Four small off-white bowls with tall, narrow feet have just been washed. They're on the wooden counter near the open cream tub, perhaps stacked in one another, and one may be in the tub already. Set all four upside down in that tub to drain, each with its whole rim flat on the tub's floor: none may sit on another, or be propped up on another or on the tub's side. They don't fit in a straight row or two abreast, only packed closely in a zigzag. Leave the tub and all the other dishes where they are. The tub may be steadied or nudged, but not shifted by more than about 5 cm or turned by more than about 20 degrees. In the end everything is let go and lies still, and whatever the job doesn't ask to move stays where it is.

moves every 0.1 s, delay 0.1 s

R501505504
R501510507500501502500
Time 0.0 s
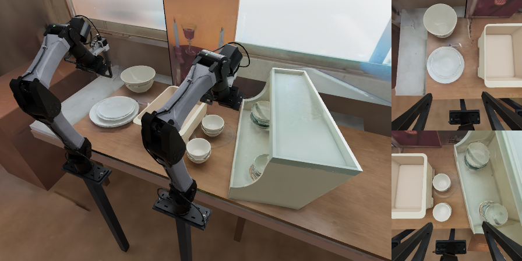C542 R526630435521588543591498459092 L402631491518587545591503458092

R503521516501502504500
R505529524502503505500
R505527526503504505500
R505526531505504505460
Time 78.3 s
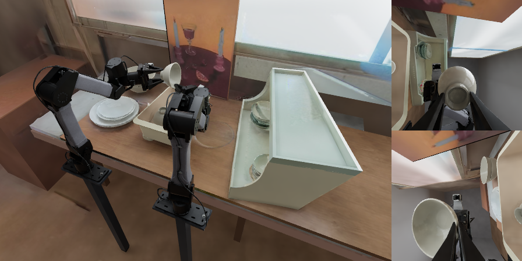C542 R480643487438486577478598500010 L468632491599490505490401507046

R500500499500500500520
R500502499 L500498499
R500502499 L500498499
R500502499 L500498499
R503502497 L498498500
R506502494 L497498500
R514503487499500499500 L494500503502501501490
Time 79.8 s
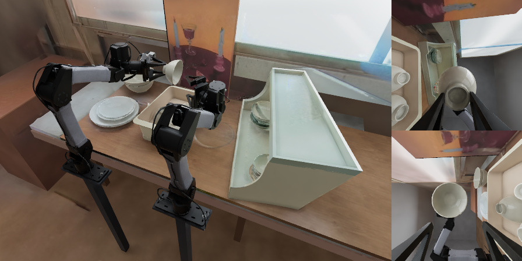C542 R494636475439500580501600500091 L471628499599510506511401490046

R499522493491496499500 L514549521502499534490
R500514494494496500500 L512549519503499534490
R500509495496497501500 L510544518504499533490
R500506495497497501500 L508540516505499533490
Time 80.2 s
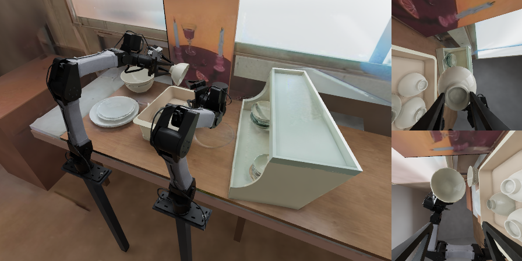C542 R494641474439507579503600493091 L477633507593536510538409482046

R500506496498497501500 L507539515506500533490
R500505496498497501500 L502543512505500533490
R500503498 L498546509505500533490
R500502499 L493551506505499533490
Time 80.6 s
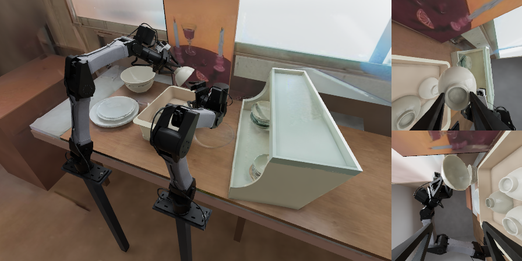C542 R494642473437508577503600492091 L481638512579558517561425472046

R500502500 L491551505505499532490
R500502501 L490551504506499532490
R501503501 L489548506507499531490
R501502501 L489547507507499531490
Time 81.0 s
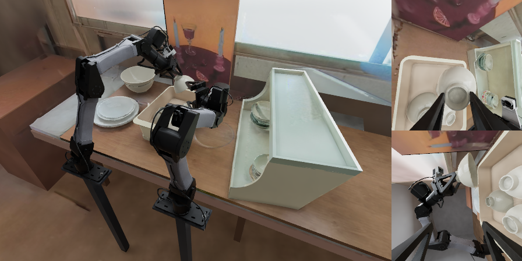C542 R494642472436508576503600492091 L481649513560576523579448467046

R501502501 L489544507507498530490
R501502501 L490536507505498524490
R501502501 L489534505504498522490
R501502501 L488531505503498520490
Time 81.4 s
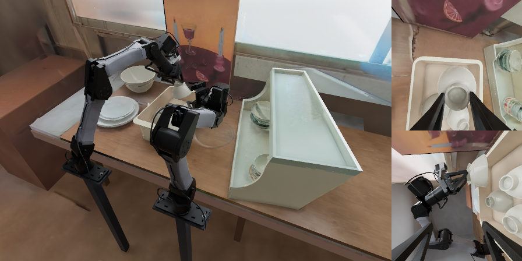C542 R494642472436508576503600492091 L481657514542586530588470463046

R501502501 L489529506503498519490
R500502501 L491529505502498518490
L491528504501498517490
L490527503501498516490
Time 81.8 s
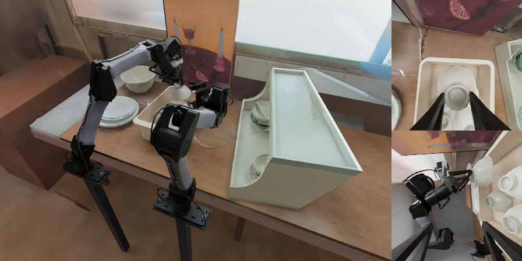C542 R494642472436508576502600492091 L480661515531588535591484462046

L490527502501498516490
L490525502501499515490
L491523502500499513490
L491521501499499511490
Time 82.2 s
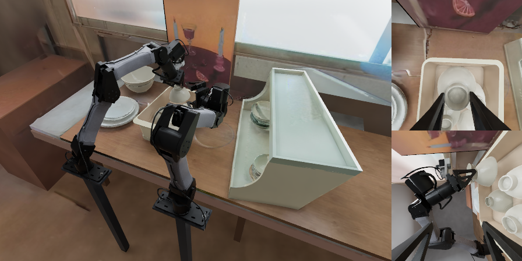C542 R494642472436508576502600492091 L480664516523589539592493462046

L490519501498498510490
L491518501498498508490
L492518501498498508490
L492519500497498508490
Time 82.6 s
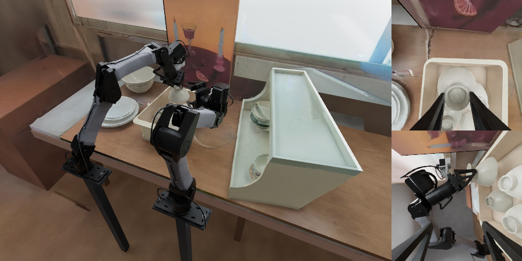C542 R494642472436508576502600492091 L479664516520589540592496462046

L493519500497499507490
L493517499497499506490
L494511498498499504490
L496506499499499503490
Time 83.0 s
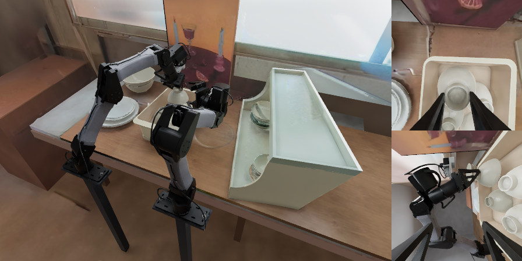C542 R494642472436508576502600492091 L478668516516591538593499463046

L497504499
L498504499
L500502499
hold
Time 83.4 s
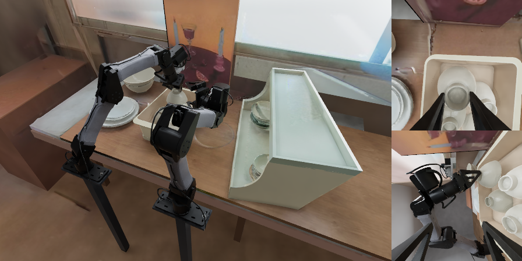C542 R494642472436508576502600492091 L477669516514591538593501463046

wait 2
L500502501
L500503502
L499508503
L498513505501500499490
L498516507
L500509510504500496490
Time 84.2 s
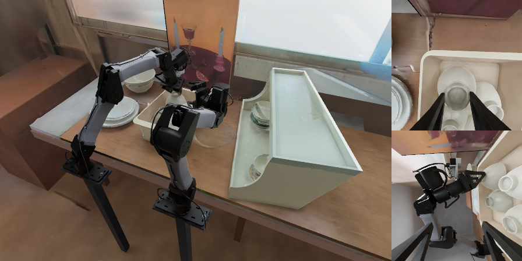C542 R494642472436508576503600492091 L476675515510593535593504463046

L505495510505501493490
L506489508505501492490
L505491506505501492490
L503490505504501493490
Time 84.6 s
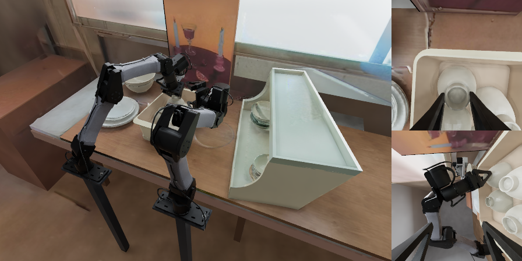C542 R494642472436508576503600492091 L476680517509593537593505464046

L502492504503501494490
L503495504502501495490
L502496503502501495490
L501498503502501496490
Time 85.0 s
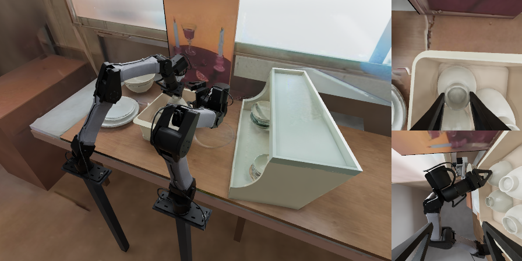C542 R494642472436508576503600492091 L476680517511592538593504464046

L500500502501501496490
L500502502501501497490
L501503502501501497490
L501502502500501497490
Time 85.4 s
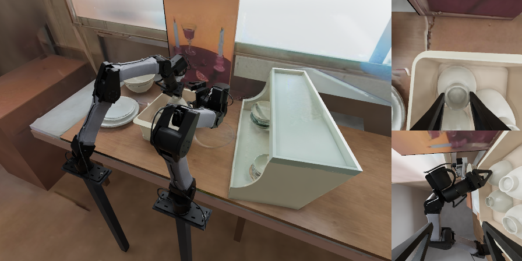C542 R494642472436508576503600492091 L476680517513591539593503464046

L501502502
L501502502
L501502502
L501502502
L500502502
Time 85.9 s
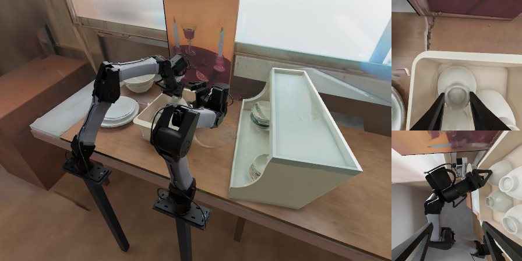C542 R494642472436508576503600492091 L476680517513591540593503464046

L500502502
L500502501
hold
hold
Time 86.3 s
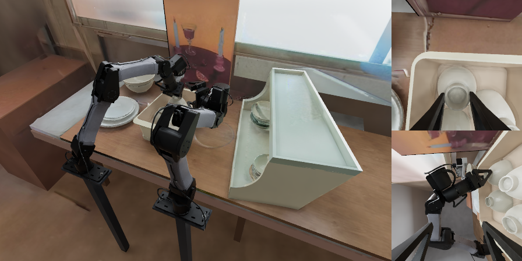C542 R494642472436508576502600492091 L476680518514591540593501463046

hold
hold
L500501500500500500525
L500501500500500500525
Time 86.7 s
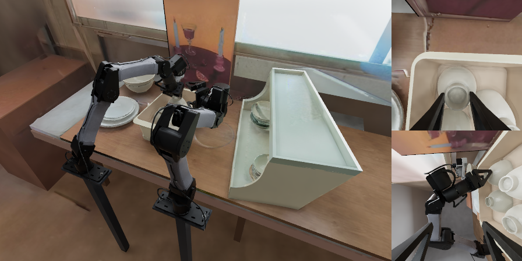C542 R494642472436508576502600492091 L476681518515591540593501463046

L500501500500500500522
L501497500
L501496500
L501496500
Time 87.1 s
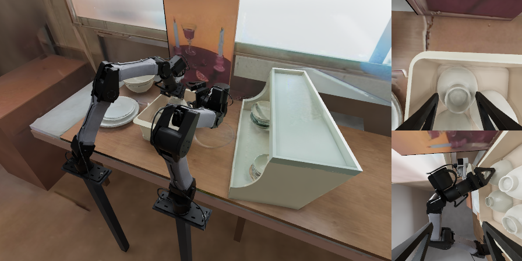C542 R494642472436508576502600492091 L476682518515591539593501463069

L501493499
L501489500
L501478499
L499469498
L492461492498500502523
L486460486496500504523
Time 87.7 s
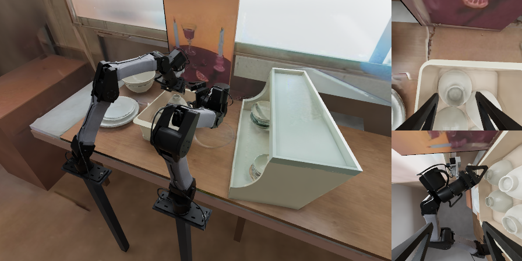C542 R494642472436508576502600492091 L478672520519588543593498463074

L473468473495500506512
L463474464494500507500
L457486458494500507500
L460482460497500504500
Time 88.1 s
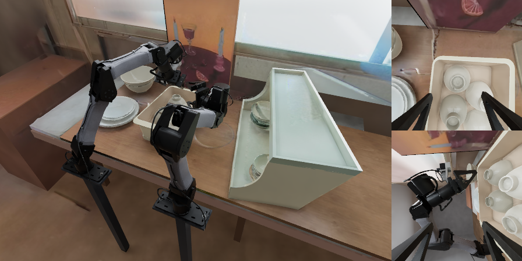C542 R494642472436508576502600492091 L473664515517590541593500463091

L468481467
L477484475
L485489482
L489492485
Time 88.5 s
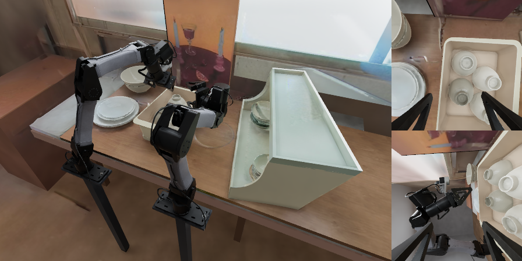C542 R494642472436508576502600492091 L462660506513591538593502463091

L492491488
L492490488502500498500
L493488489503500497500
L494488489503500497500
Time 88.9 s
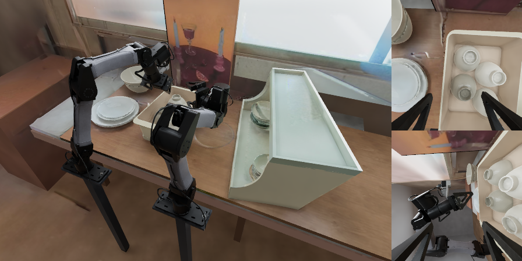C542 R494642472436508576502600492091 L459661503512592537593502463091

L494488489503500497500
L496489491502500497500
L497489492502500498500
L499490493502500498500
